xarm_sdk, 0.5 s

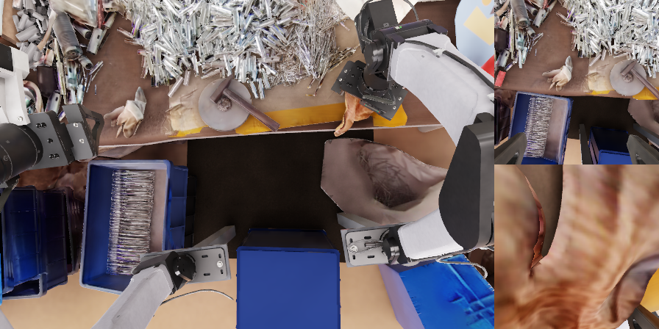R 320 -219 18, -1 -3 -100, -64 -77 3, 86. L 281 275 308, 47 -2 -88, -4 -100 0, 92. Camera 146 -23 699, 10 11 -99, -14 -98 -13
right.set_servo_cartesian([319.7, -219.3, 18.1, 178.3, -0.4, -39.5])
right.set_gripper_position(796)
left.set_servo_cartesian([280.7, 274.5, 308.0, 179.7, -27.8, -1.9])
left.set_gripper_position(850)

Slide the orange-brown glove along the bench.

right.set_servo_cartesian([315.9, -184.9, 14.9, 180.9, 1.5, -53.6])
right.set_gripper_position(764)
